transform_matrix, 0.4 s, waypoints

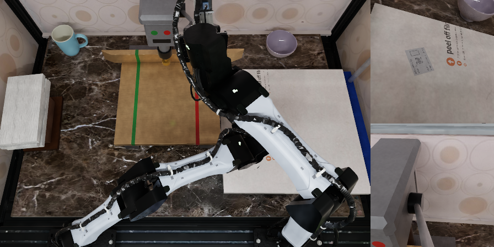R 460 -38 412, 96 9 -27, 9 -100 0, 32. L 361 -206 139, 84 -17 -51, 1 -94 33, 61. Camera -6 -15 942, 39 1 -92, 0 -100 -1
right matrix: 0.266 0.091 0.960 0.460 0.021 -0.996 0.088 -0.038 0.964 -0.003 -0.266 0.412; gripper: 0.032
left matrix: 0.536 0.008 0.844 0.361 0.287 -0.942 -0.173 -0.206 0.794 0.335 -0.507 0.139; gripper: 0.061

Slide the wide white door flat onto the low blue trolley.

right matrix: 0.266 0.090 0.960 0.460 0.020 -0.996 0.088 -0.038 0.964 -0.004 -0.266 0.412; gripper: 0.000
left matrix: 0.551 0.016 0.834 0.357 0.242 -0.960 -0.141 -0.199 0.799 0.280 -0.533 0.124; gripper: 0.060
